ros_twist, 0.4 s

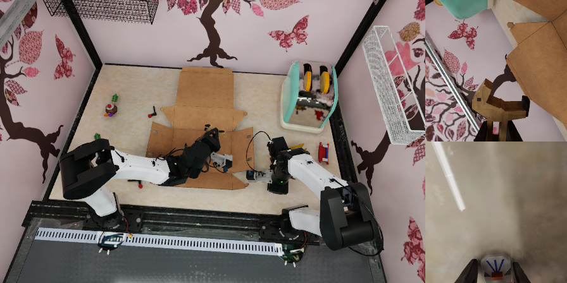R 152 -263 13, 0 0 -100, 99 -11 0, 34. L 284 -28 169, 91 -35 -21, 1 54 -84, 17. Camera -184 -35 915, 50 1 -87, 6 -100 2

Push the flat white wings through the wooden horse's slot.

right_twist: {linear: {x: 0.001, y: -0.001, z: 0.000}, angular: {x: 0.00, y: 0.00, z: 0.00}}
right_gripper: {position: 0.019}
left_twist: {linear: {x: 0.000, y: 0.000, z: 0.000}, angular: {x: 0.00, y: 0.00, z: 0.00}}
left_gripper: {position: 0.009}
